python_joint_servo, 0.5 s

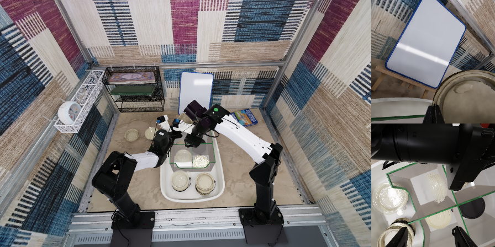R joints 46 111 122 -78 -9 -20, 290 27 248, 14 38 -91, 93 -37 -2, 48. L joints -29 95 43 50 -4 -38, 430 79 217, 90 -43 -6, -31 -73 62, 2. Camera -138 43 891, 64 0 -77, -3 -100 -2
right.servo_j([0.804, 1.941, 2.125, -1.362, -0.157, -0.356])
right.gripper.move(0.048)
left.servo_j([-0.509, 1.667, 0.757, 0.871, -0.070, -0.655])
left.gripper.move(0.002)

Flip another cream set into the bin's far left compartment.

right.servo_j([0.612, 1.892, 2.182, -1.261, -0.314, -0.234])
right.gripper.move(0.088)
left.servo_j([-0.510, 1.643, 0.766, 0.962, -0.090, -0.664])
left.gripper.move(0.000)
